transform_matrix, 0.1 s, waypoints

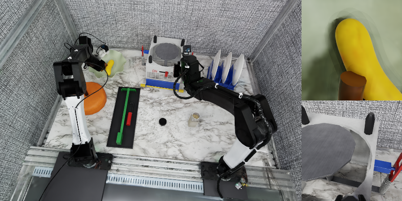R 468 -84 211, 92 15 -38, 16 -99 -1, 17. L 545 369 42, 40 -22 -89, -50 -86 -1, 17. Camera -161 22 871, 51 3 -86, 9 -100 1
right matrix: 0.372 0.156 0.915 0.468 0.049 -0.988 0.148 -0.084 0.927 -0.010 -0.375 0.211; gripper: 0.017
left matrix: 0.769 -0.502 0.396 0.545 -0.450 -0.865 -0.224 0.369 0.455 -0.006 -0.891 0.042; gripper: 0.017

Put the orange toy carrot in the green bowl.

right matrix: 0.403 -0.089 0.911 0.465 -0.043 -0.996 -0.078 -0.079 0.914 -0.008 -0.405 0.203; gripper: 0.000
left matrix: 0.763 -0.514 0.392 0.544 -0.458 -0.858 -0.233 0.369 0.457 -0.002 -0.890 0.038; gripper: 0.000
